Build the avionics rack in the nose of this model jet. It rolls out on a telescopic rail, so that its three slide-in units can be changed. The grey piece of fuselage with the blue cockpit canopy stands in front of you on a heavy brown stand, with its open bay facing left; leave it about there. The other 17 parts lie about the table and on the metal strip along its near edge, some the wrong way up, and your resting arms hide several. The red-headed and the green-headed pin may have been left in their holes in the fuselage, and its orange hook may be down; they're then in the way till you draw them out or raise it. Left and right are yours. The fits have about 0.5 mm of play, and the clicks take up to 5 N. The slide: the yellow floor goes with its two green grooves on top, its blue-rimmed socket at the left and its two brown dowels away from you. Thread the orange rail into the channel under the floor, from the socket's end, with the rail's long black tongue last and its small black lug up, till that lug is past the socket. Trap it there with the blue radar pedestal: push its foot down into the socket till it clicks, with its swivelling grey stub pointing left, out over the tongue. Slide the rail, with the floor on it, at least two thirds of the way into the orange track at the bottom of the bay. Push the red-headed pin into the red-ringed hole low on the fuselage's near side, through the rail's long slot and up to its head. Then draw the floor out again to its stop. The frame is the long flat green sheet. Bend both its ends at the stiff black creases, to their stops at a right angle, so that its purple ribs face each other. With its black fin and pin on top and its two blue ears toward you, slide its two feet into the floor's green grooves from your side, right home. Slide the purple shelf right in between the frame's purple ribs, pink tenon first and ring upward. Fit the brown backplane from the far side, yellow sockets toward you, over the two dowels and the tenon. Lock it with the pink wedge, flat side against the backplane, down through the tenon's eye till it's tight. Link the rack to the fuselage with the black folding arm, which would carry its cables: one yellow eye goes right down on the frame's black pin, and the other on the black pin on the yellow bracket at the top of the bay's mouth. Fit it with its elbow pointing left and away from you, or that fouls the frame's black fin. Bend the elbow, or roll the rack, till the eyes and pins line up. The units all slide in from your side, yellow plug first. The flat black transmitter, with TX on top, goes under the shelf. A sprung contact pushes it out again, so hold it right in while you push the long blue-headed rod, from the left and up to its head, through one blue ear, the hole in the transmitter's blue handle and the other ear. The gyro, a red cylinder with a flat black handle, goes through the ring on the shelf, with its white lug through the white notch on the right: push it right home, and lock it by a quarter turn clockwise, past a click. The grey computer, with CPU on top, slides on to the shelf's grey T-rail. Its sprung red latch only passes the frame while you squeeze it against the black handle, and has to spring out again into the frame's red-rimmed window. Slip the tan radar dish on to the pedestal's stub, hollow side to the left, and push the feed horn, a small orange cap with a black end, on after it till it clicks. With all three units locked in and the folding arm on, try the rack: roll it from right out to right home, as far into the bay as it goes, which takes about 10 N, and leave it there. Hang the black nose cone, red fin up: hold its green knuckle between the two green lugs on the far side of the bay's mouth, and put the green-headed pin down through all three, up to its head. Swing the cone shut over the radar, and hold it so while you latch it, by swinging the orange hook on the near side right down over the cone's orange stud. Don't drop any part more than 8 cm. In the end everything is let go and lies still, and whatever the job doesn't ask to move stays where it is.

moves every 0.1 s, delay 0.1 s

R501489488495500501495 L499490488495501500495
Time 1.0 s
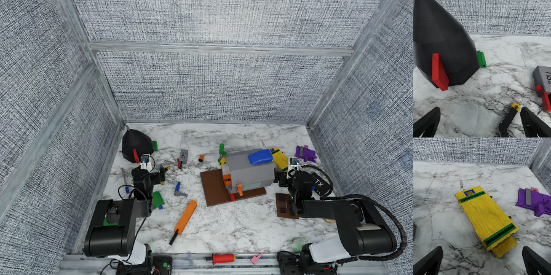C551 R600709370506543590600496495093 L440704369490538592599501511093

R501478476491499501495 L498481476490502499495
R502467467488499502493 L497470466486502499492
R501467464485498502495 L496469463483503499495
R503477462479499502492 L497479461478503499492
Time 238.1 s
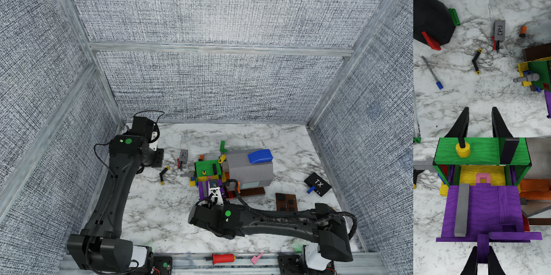C551 R512694325490570571599501513012 L455663350504591540600499492027

R498501499
R498500499
hold
hold
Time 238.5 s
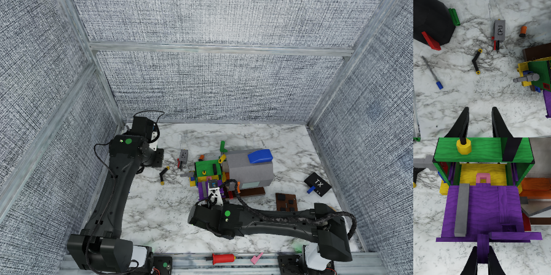C551 R511695325489571570599501513012 L455663350504591540600499492027

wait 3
R500500502500501500490
R500501504
R500501505
R501502504
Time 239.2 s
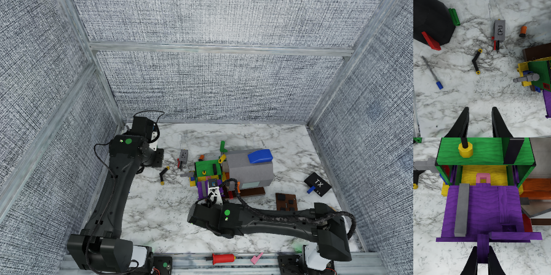C551 R511694325489571570599502513012 L455663350504591540600499492027

R500501503
R499500502
R499500502
R498500503
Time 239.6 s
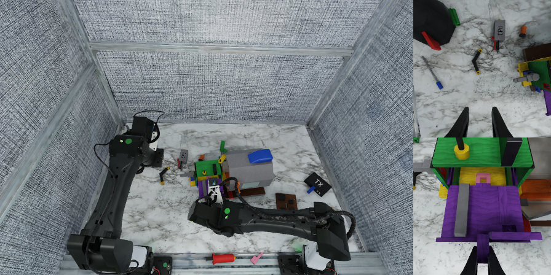C551 R511695326490571570599502512012 L455663350504591540600499492027

R498501504
R498501504
R498501506
R498500507
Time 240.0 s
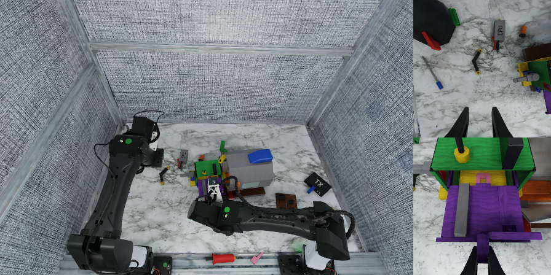C551 R511695328490571570599502512012 L455663350504591540600499492027

R498500506
R499500503
hold
hold
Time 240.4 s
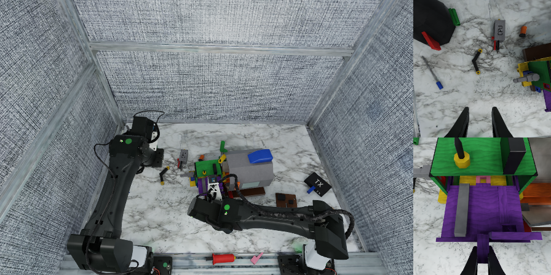C551 R511695329490571570599502512012 L455663350504591540600499492027

hold
R499500503500500500508
R499501506
R498500508
R498500509
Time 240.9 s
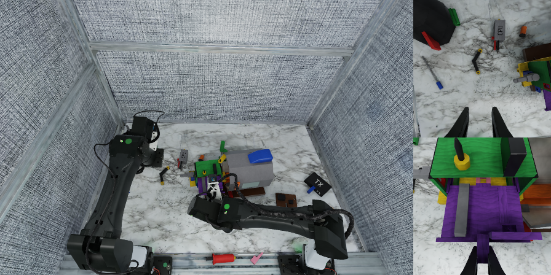C551 R511695330490571570599502512012 L455663350504591540600499492027

R498500509
R498500508
R498500508
R498500508
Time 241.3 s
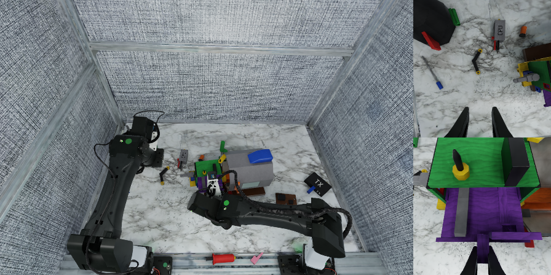C551 R510695333490571570599502512012 L455663350504591540600499492027

R498500508
R498500508
R498500509
R498500508
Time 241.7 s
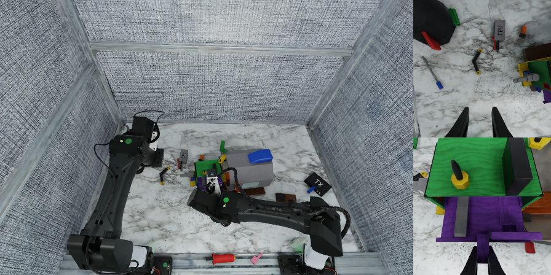C551 R510695335490571570599502512012 L455663350504591540600499492027

R498500509
R498500509
R498500508
R498500508
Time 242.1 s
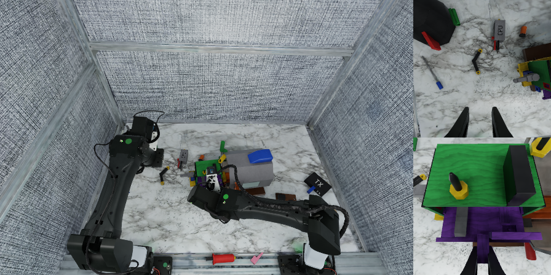C551 R509695338490571570599502512012 L455663350504591540600499492027

R498500509
R498500509
R498500509
R498500509
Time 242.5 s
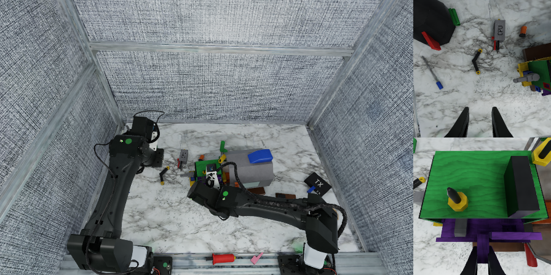C551 R509695340490571570599502512012 L455663350504591540600499492027

R498500508
R498500509
R498500509501500501500
R498499508
